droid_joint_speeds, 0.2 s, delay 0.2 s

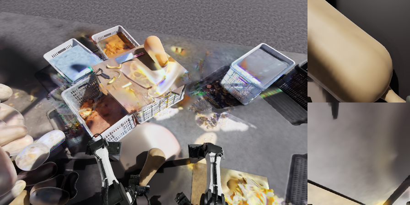R joints 164 158 75 -22 12 35, -271 -193 108, 30 13 -94, 71 63 31, 93. L joints -148 164 66 -3 -27 -57, -175 112 80, 39 -29 -87, -91 1 -41, 94. Camera -193 -1 1268, 50 2 -87, 3 -100 0

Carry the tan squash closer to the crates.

[0.16, 0.04, -0.19, 0.44, 0.22, 0.56, 0.00, 0.01, -0.02, 0.01, 0.01, 0.01, 1.95, 0.00]
